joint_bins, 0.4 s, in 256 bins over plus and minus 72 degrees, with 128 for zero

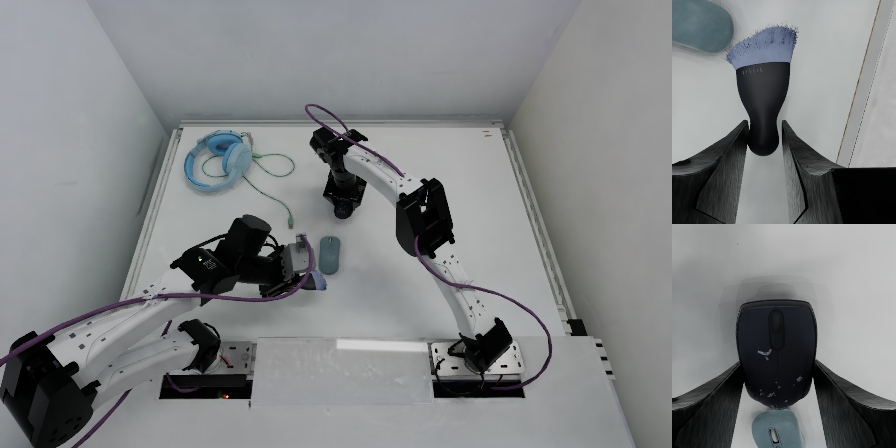R joints 35 149 138 -72 14 53, 415 -12 40, 23 -12 -96, -31 -95 5, 54. L joints -39 55 33 -30 26 32, 152 112 116, 15 -69 -71, -98 -20 -2, 25. Camera -110 13 856, 49 0 -87, 0 -100 0

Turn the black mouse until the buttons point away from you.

129 129 128 133 124 108 39 128 128 128 128 128 128 0
